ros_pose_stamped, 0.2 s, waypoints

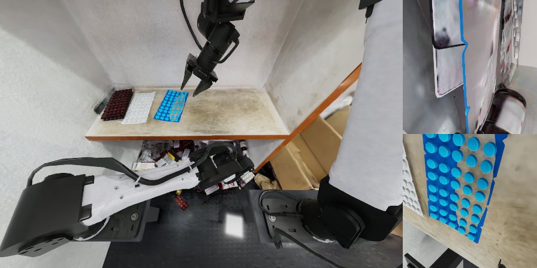R 357 46 455, -14 57 -81, 2 -82 -58, 43. L 323 -203 24, 84 -25 -48, 44 -21 87, 9. Camera 1 1 688, 58 1 -81, 0 -100 -1
right_pose: {position: {x: 0.3573, y: 0.0465, z: 0.4549}, orientation: {x: -0.951, y: -0.030, z: 0.066, w: 0.302}}
right_gripper: {position: 0.0429}
left_pose: {position: {x: 0.3234, y: -0.2026, z: 0.0236}, orientation: {x: 0.709, y: 0.489, z: 0.320, w: 0.395}}
left_gripper: {position: 0.0089}

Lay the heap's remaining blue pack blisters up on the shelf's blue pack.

right_pose: {position: {x: 0.3572, y: 0.0466, z: 0.4550}, orientation: {x: -0.951, y: -0.030, z: 0.066, w: 0.301}}
right_gripper: {position: 0.0425}
left_pose: {position: {x: 0.3193, y: -0.2114, z: 0.0269}, orientation: {x: 0.715, y: 0.483, z: 0.309, w: 0.400}}
left_gripper: {position: 0.0050}
